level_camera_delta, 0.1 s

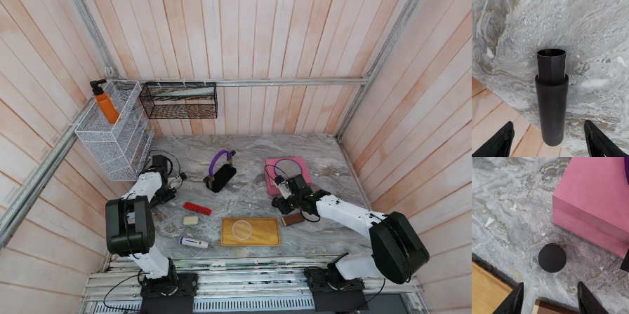R 197 824 413, -27 87 42, 85 1 52, 54. L -341 820 457, -28 93 24, 58 36 -73, 72. Camera 895, -1 78 63, 100 1 0

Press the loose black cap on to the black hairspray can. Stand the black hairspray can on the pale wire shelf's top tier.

R500500500500500500501 L500501497498500500500
